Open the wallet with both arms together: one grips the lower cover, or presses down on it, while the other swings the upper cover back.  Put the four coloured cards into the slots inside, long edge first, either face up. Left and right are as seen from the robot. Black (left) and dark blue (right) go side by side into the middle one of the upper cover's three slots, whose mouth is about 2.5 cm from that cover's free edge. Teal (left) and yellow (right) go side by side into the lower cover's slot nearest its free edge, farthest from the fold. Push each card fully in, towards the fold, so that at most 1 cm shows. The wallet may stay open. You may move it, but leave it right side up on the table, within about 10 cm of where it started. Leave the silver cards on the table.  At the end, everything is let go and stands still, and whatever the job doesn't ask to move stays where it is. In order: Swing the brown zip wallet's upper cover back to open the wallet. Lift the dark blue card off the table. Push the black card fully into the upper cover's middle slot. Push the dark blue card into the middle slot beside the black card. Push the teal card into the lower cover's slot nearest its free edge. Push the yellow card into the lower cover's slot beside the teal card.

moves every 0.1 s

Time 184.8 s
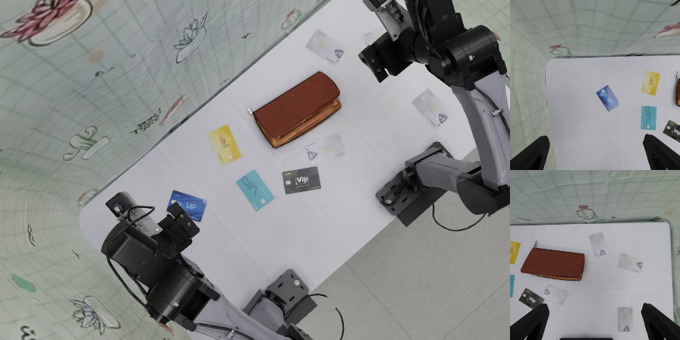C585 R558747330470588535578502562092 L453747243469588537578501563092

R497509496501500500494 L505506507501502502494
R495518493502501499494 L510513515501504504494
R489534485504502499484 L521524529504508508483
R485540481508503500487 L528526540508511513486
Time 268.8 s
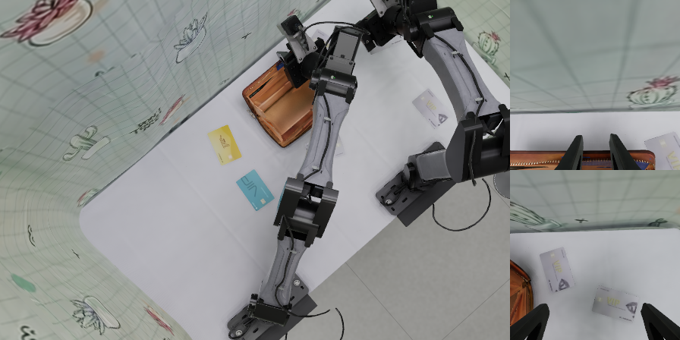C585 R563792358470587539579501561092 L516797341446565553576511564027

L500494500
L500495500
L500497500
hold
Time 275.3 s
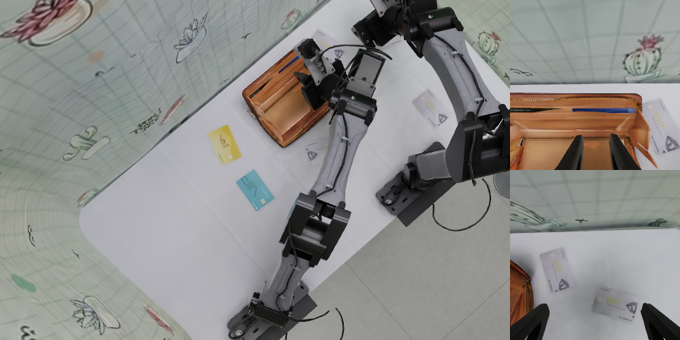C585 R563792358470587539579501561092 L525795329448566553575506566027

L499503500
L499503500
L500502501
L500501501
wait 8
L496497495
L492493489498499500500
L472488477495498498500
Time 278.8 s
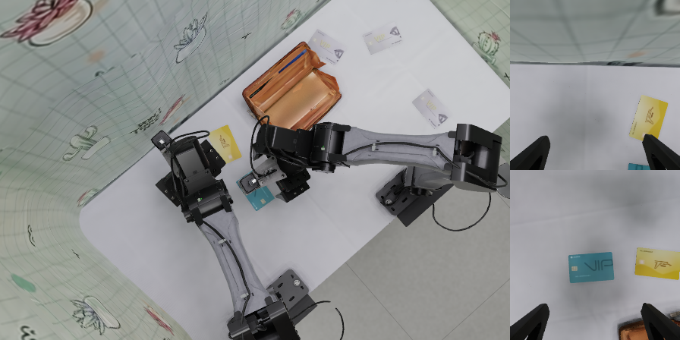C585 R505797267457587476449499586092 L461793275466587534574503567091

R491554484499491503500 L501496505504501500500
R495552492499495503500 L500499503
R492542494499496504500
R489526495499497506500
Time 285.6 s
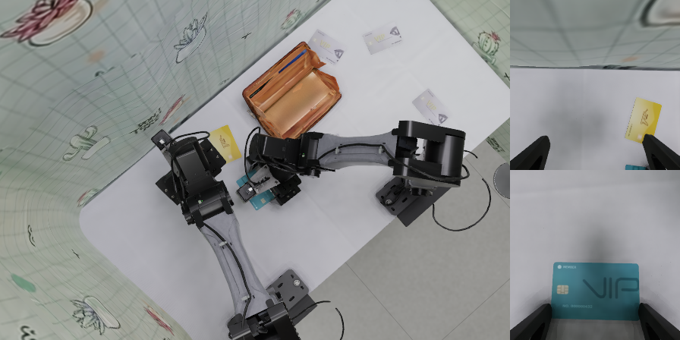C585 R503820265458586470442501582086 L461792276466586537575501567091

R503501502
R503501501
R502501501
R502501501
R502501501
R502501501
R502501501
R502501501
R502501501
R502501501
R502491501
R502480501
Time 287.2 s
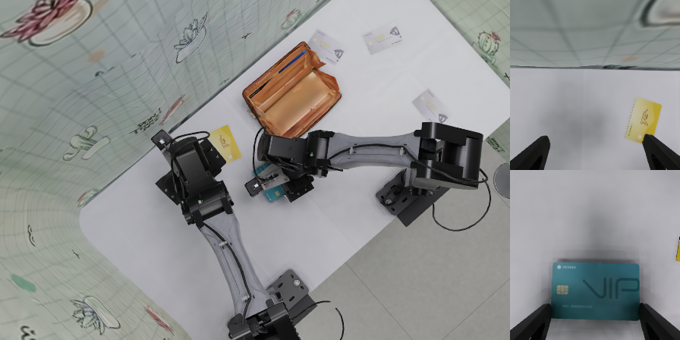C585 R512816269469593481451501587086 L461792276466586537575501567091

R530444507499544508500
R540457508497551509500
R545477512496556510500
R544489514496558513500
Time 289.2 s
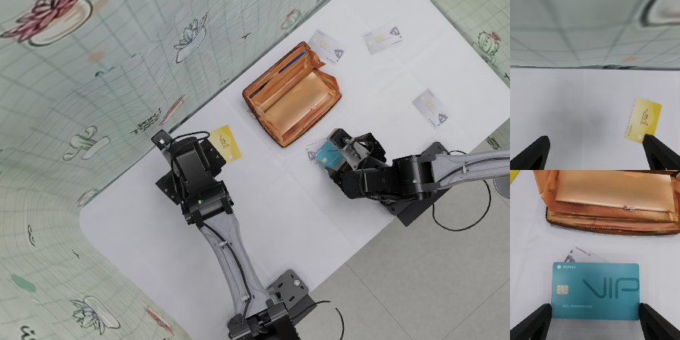C585 R547811283455580539568503573086 L461792276466586537575501567091

R492497496498499504500
R496498498
R498499500
hold
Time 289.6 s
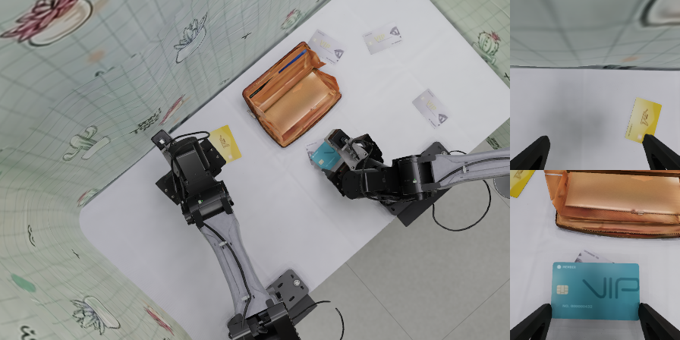C585 R545810282452579537568507573086 L461792276466586537575501567091

hold
hold
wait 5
R497507502497498496500
R493513502494496492500
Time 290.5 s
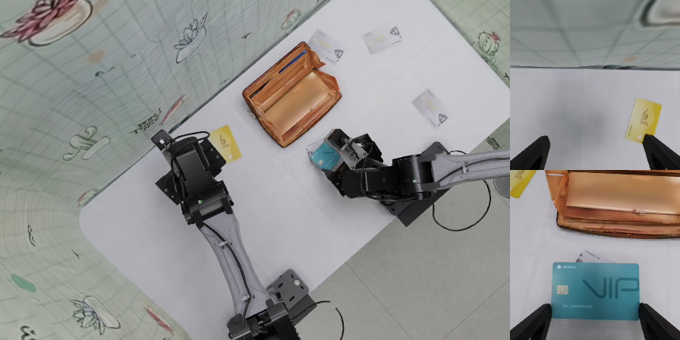C585 R545811283453580536568507573086 L461792276466586537575501567091

R489516502491494490500
R486516499490490490500
R482507498492490496500
R478497498495491501500
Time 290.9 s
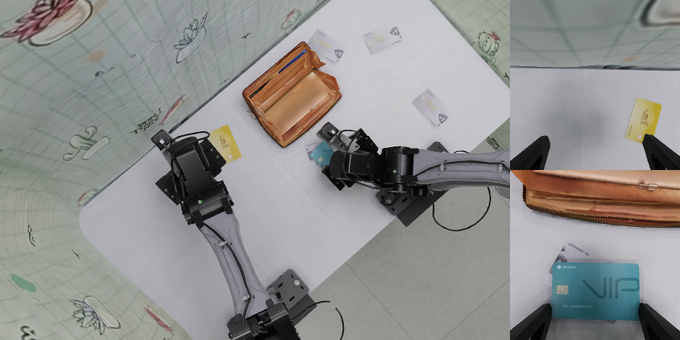C585 R546819285465589528567503574086 L461792276466586537575501567091

R476492500498493504500
R478491503499495504500
R480492506500497504500
R481492507500497504500
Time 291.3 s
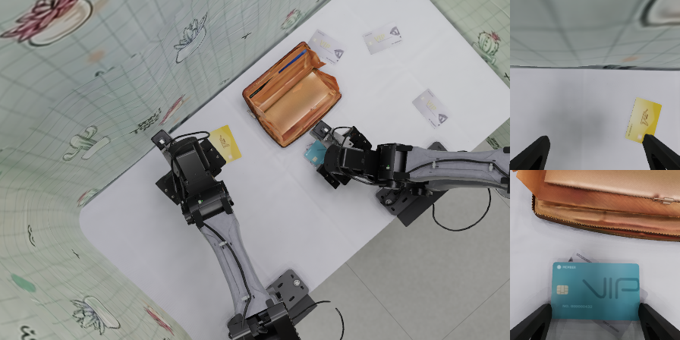C585 R542819286463589526565505575086 L461792276466586537575501567091

R483492504500497503500
R486492502499497503500
R488492500499497503500
R489492500499498503500
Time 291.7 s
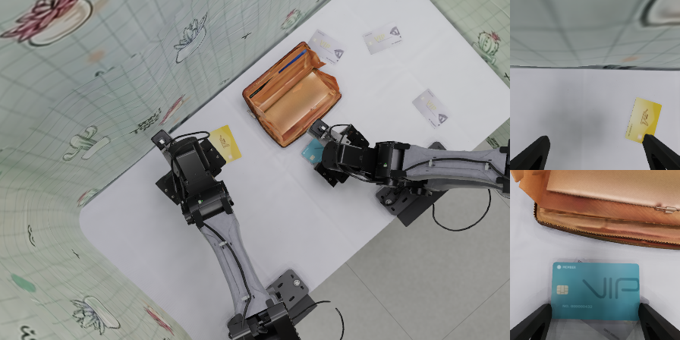C585 R541819286463589526565505576086 L461792276466586537575501567091

R490492500500498503500
R490492500500498503500
R491493500
R494496500
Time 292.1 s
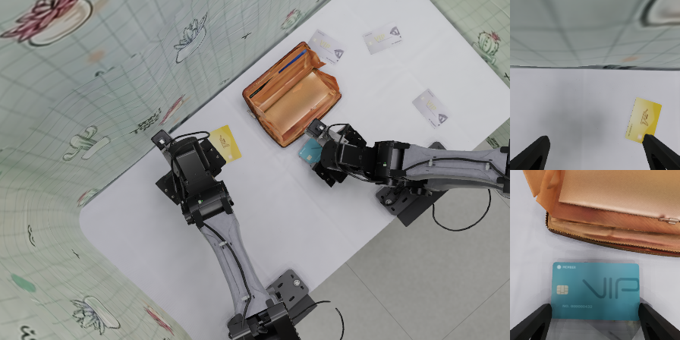C585 R539817286460588525563507577086 L461792276466586537575501567091

R498499500
hold
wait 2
R499501502
R497501504
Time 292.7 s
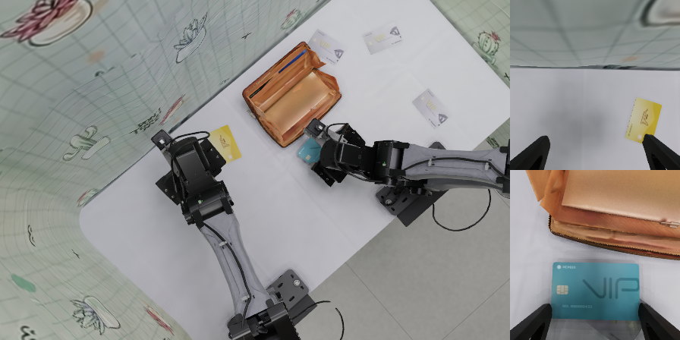C585 R538817287460588525563507577086 L461792276466586537575501567091

R496501505
R494500505500501500500
R493499505
R492499505
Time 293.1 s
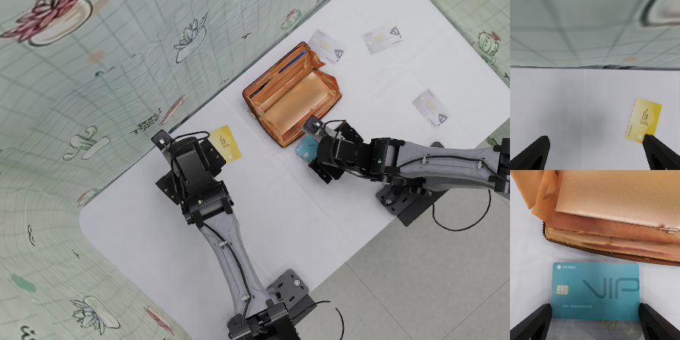C585 R537818288461588525564507576086 L461792276466586537575501567091

R493500506
R493500506
R493500505
R493500504
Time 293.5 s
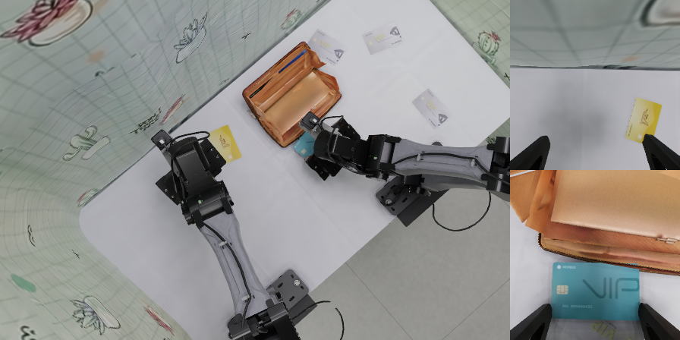C585 R536818290461589525565507576086 L461792276466586537575501567091

R494499503
R496499502
R498499500
R498499500
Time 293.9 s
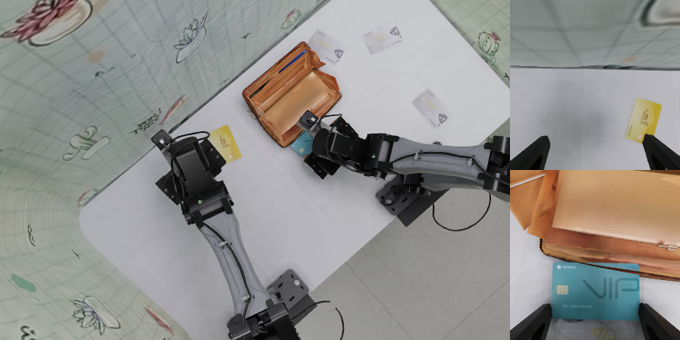C585 R535818291460588525564507576086 L461792276466586537575501567091

hold
R497499502
R495500504
R494500505
R494499505
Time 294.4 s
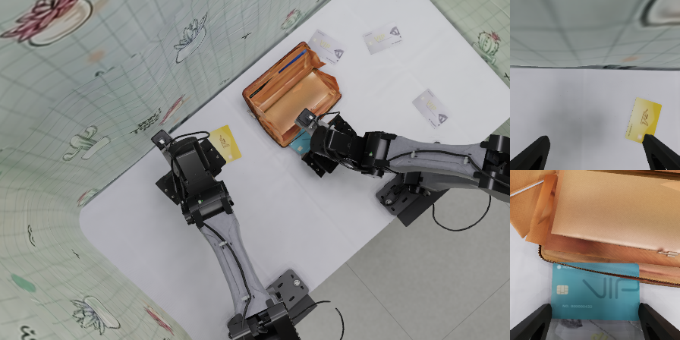C585 R534818292461588525564507576086 L461792276466586537575501567091

R494499506
R493499506
R493500505501501500500
R492500504
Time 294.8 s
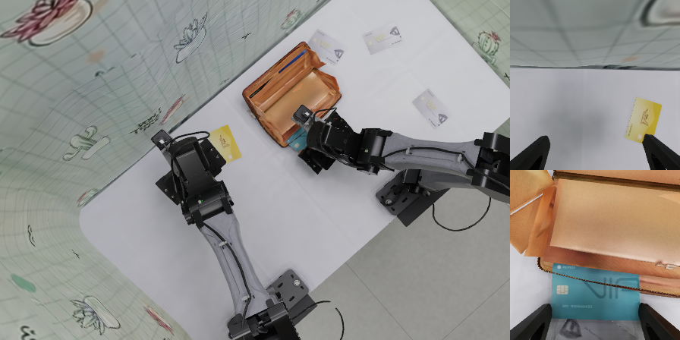C585 R532818294461588525565507576086 L461792276466586537575501567091

R491500504502504501500
R490499505502506501500
R490499507503507501500
R490499508503508501500
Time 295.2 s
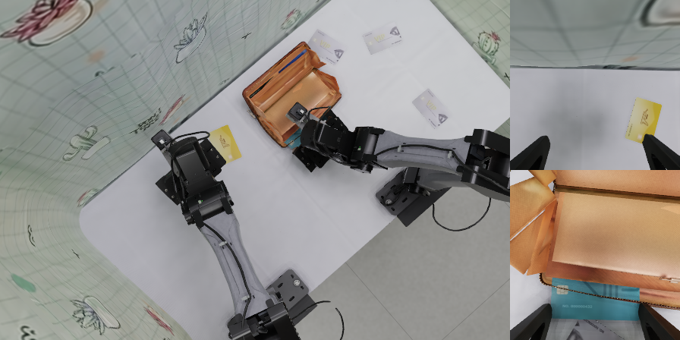C585 R528818295461588527567506574086 L461792276466586537575501567091

R491499507502508501500
R491499507502508501500
R494499505502507501500
R498500503502505501500
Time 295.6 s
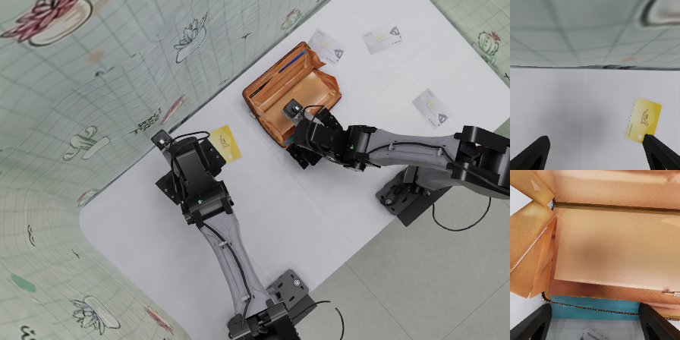C585 R526818297462588529569507572086 L461792276466586537575501567091

R500500502502504501500
R501500502502504500500
R502500501502504500500
R502501501502503500500
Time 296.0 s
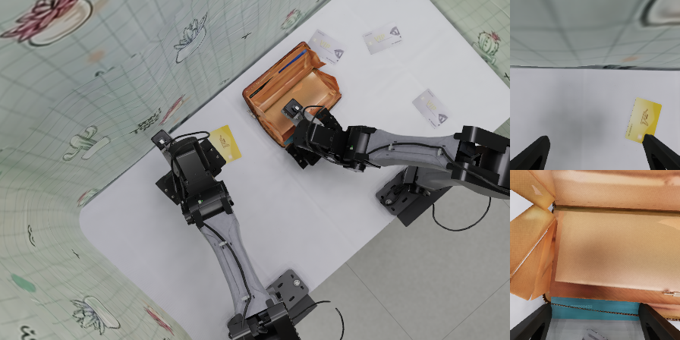C585 R525818297462587530570507571086 L461792276466586537575501567091

R502501501501503500500
R502501501
R502501501
R502501501
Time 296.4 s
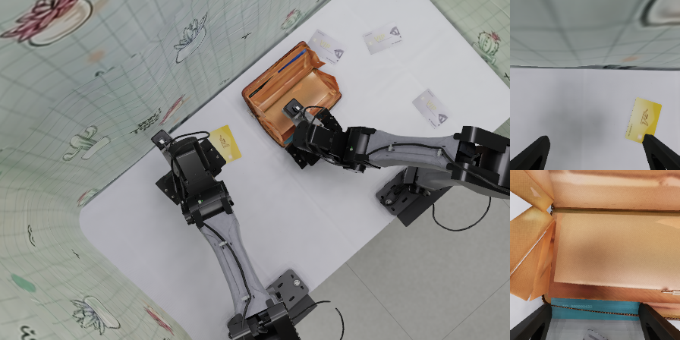C585 R525818297462587531572507569086 L461792276466586537575501567091

R502502501
R502502500
R502502500
R502502500500500499514
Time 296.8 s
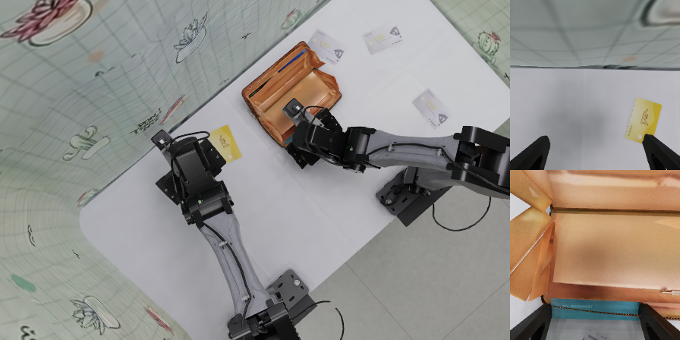C585 R525818297462587532572506569086 L461792276466586537575501567091

R502501500500500499506
R500496500501499501500
R498491500501499503500
R502489497501499504500
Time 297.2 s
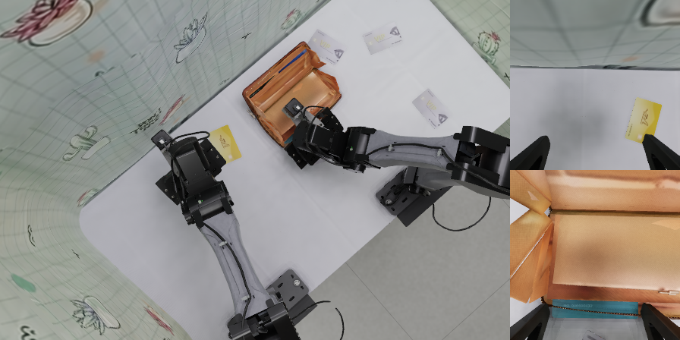C585 R525817298462587532572506569091 L461792276466586537575501567091

R505487494501499504500
R509490491497499500500
R512496489493500494500
R516504487488500487500
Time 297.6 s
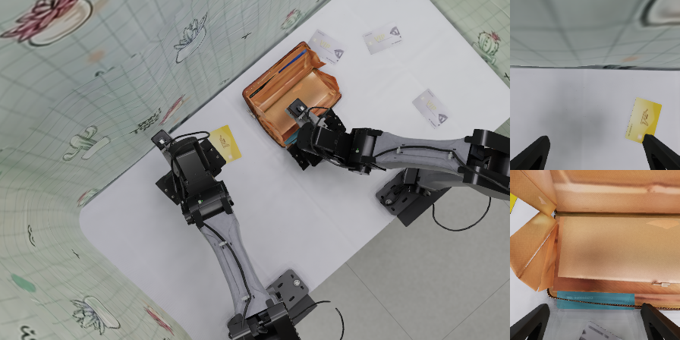C585 R527815297461586532573507568091 L461792276466586537575501567091

R513504486484500485500
R511506485481500483500
R515509483479500481500
R519510482478501480500
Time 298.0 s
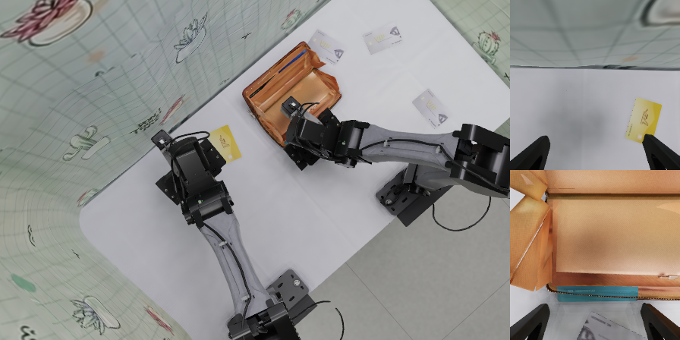C585 R527816295474594522574505567091 L461792276466586537575501567091

R520509481477501480500
R519507481479501482500
R518505482480500484500
R515503485485500488500
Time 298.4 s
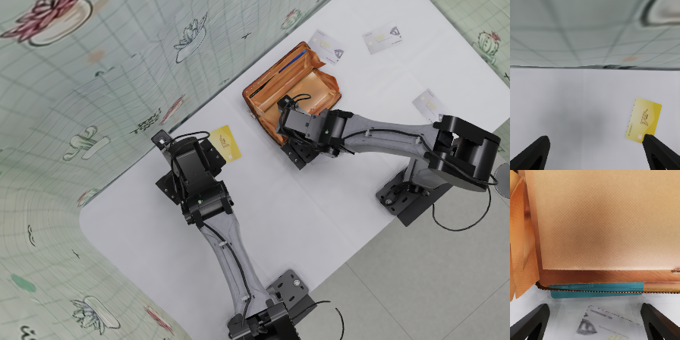C585 R529819293487599509576504565091 L461792276466586537575501567091

R510502490488500492500
R507501493491499494471
R504500496492499496471
R503499497493499496460
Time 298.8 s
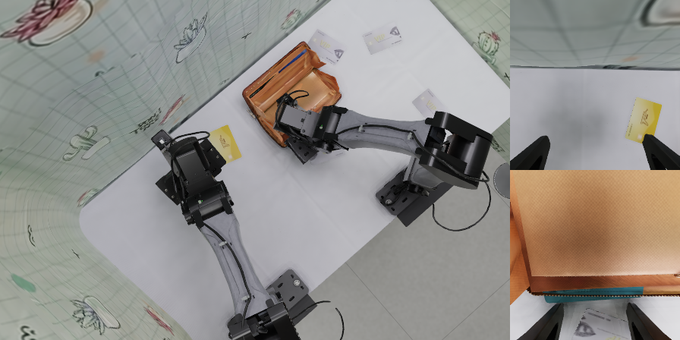C585 R529820293491599506577504563057 L461792276466586537575501567091

R502499498493498497471
R503499496494497497484
R504498494494497497500
R505498493494497497500
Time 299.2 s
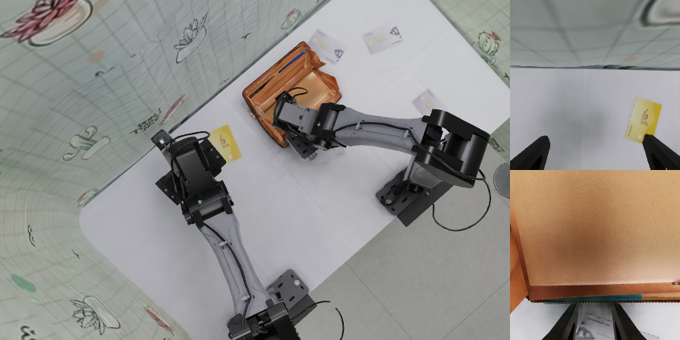C585 R529821294491599506578504563035 L461792276466586537575501567091

R504498493494497497500
R505498492494497497500
R504497492494497497500
R505498493494498497500
R506499495496498497500
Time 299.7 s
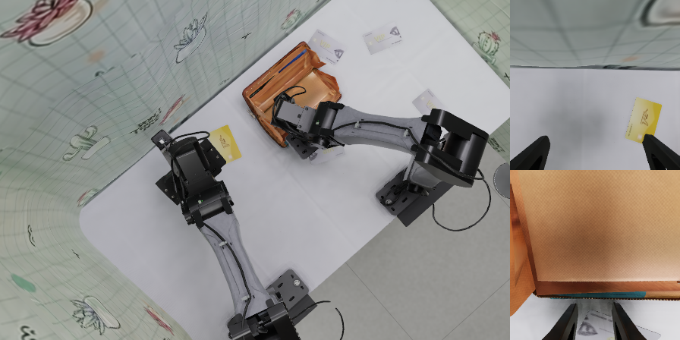C585 R529820293492600502577505564035 L461792276466586537575501567091

R506501496497499498500
R504501497
R502500499
hold
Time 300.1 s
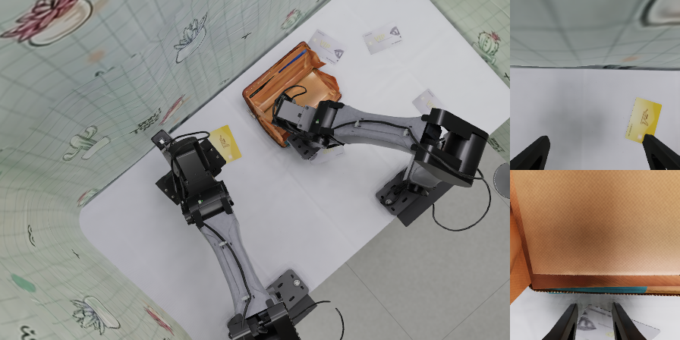C585 R530820292493600500576505565035 L461792276466586537575501567091

hold
R498500502
R496500504
R495500505
R493500507
R491499507
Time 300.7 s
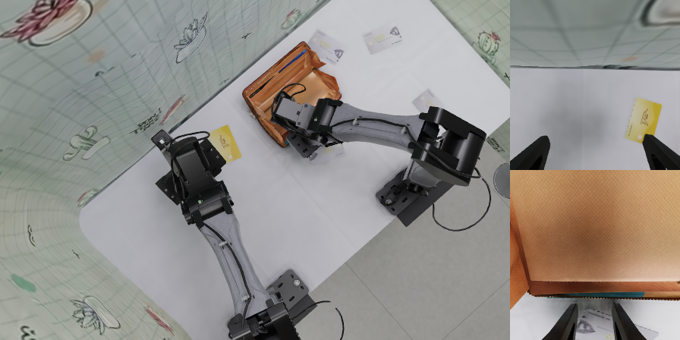C585 R529820294494600499576505564035 L461792276466586537575501567091

R491499507
R491499506
R492499506
R490499507
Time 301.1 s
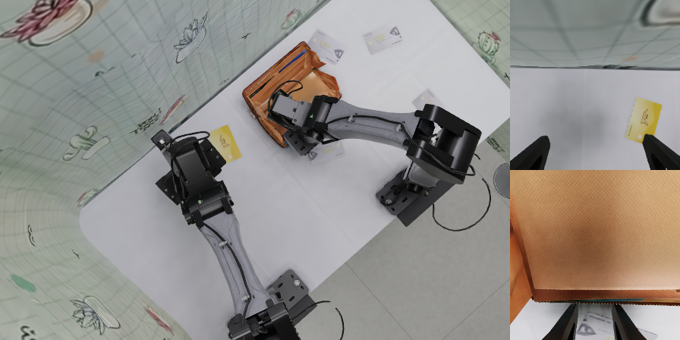C585 R528820294495600498576505564035 L461792276466586537575501567091

R489499508
R488499508502500502500
R488499508502500503500
R487499509503500504500
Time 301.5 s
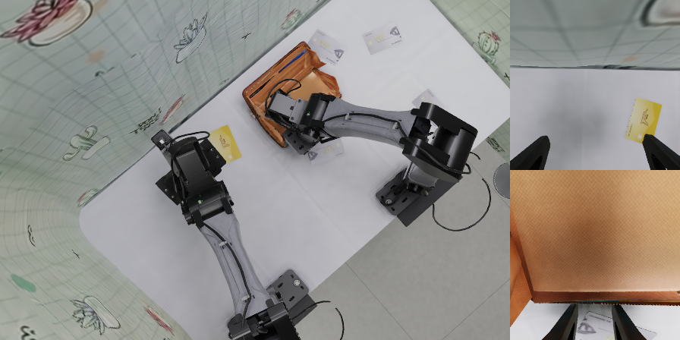C585 R528820294497600497577504564035 L461792276466586537575501567091

R487498509503500504500
R487498510503500504500
R486498510503500504500
R487497509503500504500
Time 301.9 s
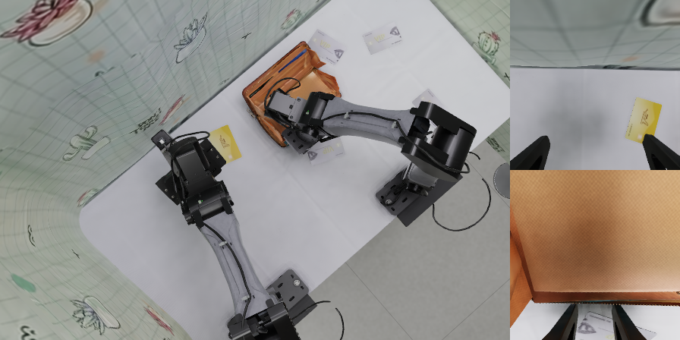C585 R528820294497600496577505564035 L461792276466586537575501567091

R487497509504500504500
R487497509504500504500
R488497509504500504500
R490499508503500503500
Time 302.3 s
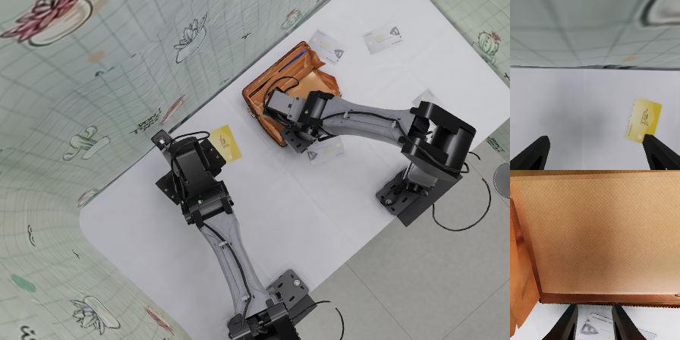C585 R527819295496600497576505564035 L461792276466586537575501567091

R491499507503500503500
R491499507503500503500
R492499507503500503500
R492500506503500503500
R494500505503500502500
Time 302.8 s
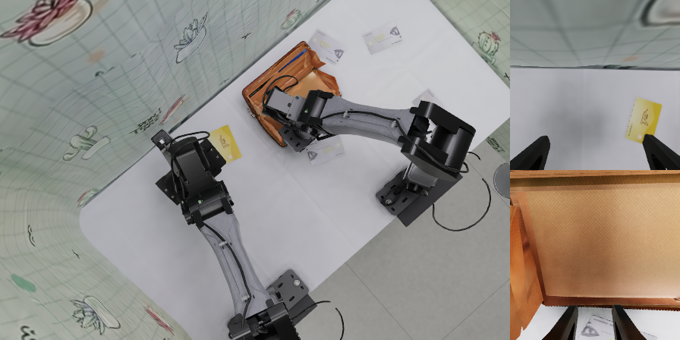C585 R525819296495600497576506564035 L461792276466586537575501567091

R496500504
R498500503
R499500502
R499500502
R499500502
R499500502
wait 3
R502498498
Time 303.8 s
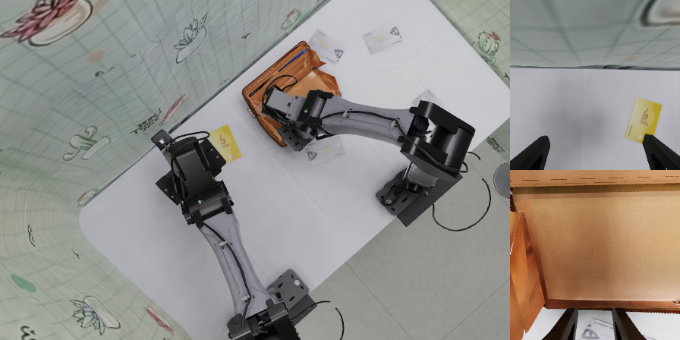C585 R525819297494600499576505564035 L461792276466586537575501567091

R506497495
R509492492
R513488489
R516483486501501502500
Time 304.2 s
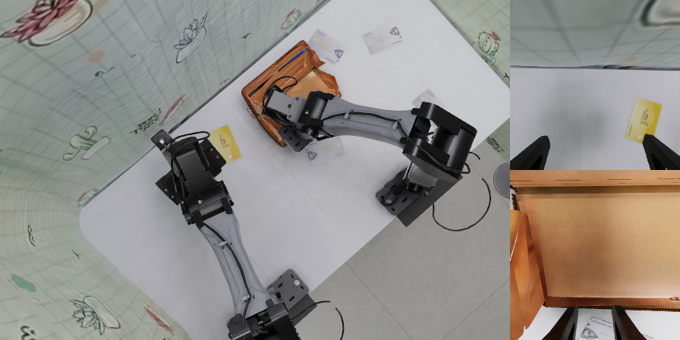C585 R525818297493600501576504565035 L461792276466586537575501567091

R518481483502501503500
R519485483507501507500
R519490484513501511500
R519493487517501514500
